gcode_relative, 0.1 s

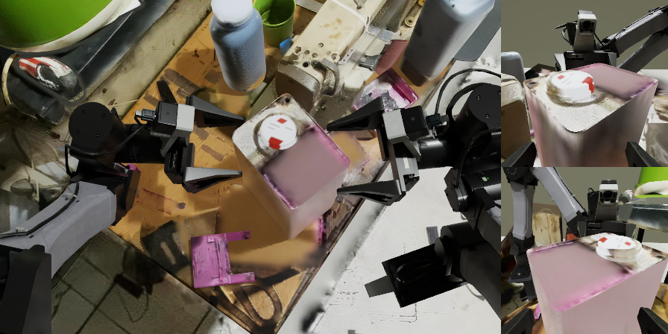R 180 -160 217, 23 97 0, 97 -23 0, 89. L 248 -26 213, -37 -93 0, -93 37 1, 77. Camera 7 -11 853, 30 -4 -95, -32 -94 -6

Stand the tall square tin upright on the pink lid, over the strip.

T1 G91 G1 X-0.1 Y1.5 Z0.2 A0.0 B0.0 C0.0 S89.5
T2 G91 G1 X-0.1 Y-1.1 Z0.0 A0.0 B0.1 C0.2 S77.1
